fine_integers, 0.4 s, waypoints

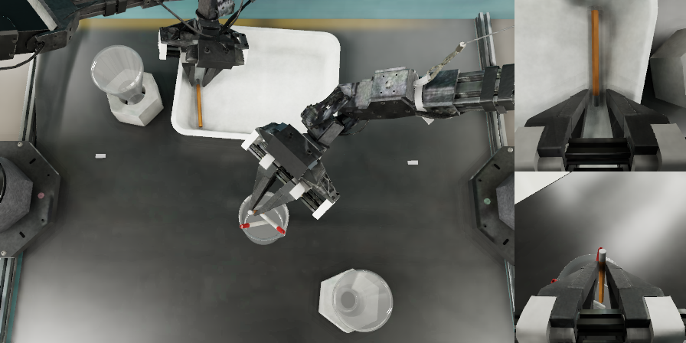R -30 8 130, -61 60 -51, 70 72 2, 5. L 227 122 24, -45 21 -87, -10 95 28, 16. Camera -161 -1 813, 26 1 -96, 2 -100 -1
-3028,787,13045,-7974,-19924,-4751,501,22692,12241,2421,2234,-26646,-3508,1603

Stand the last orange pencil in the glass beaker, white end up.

-2636,94,10636,-8235,-19859,-4428,0,22817,12821,315,2412,-26518,-3784,1517
